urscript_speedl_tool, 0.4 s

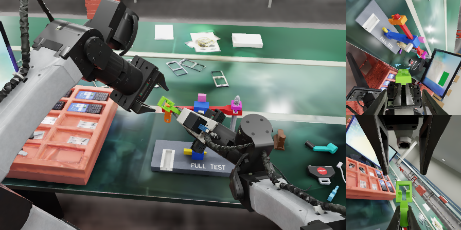R 14 433 522, -78 -16 60, 54 -66 53, 10. L -34 389 518, 53 75 40, 54 -66 52, 50. Camera 730, 0 64 76, 100 0 0

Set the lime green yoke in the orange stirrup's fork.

speedl(in_tool([0.000, 0.000, 0.000, 0.00, 0.00, 0.00]), a=5) # right
rq_move(255) # right
speedl(in_tool([0.000, -0.001, 0.022, -0.03, 0.00, 0.00]), a=5) # left
rq_move(118) # left
